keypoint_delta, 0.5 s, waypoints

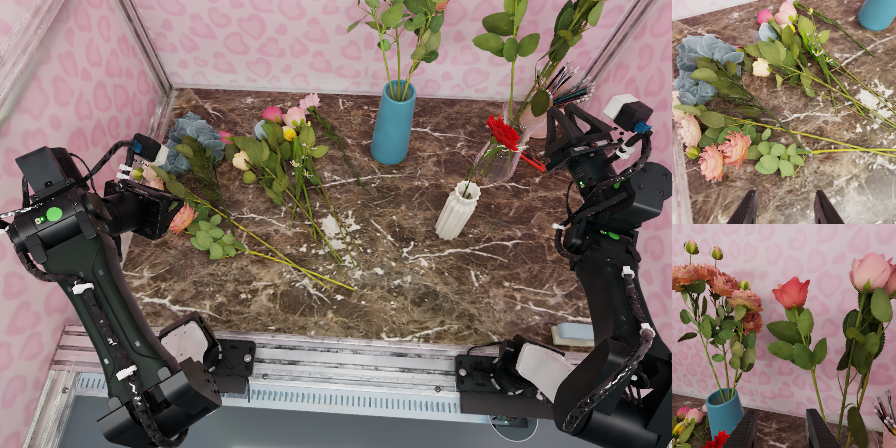R 373 510 467, -27 -18 95, 95 11 29, 32. L -285 591 349, 28 72 64, 92 0 -40, 36. Camera 871, 0 89 46, 100 0 0

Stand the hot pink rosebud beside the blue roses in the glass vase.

R410480465467592481471585496 L500500500505500498496500502
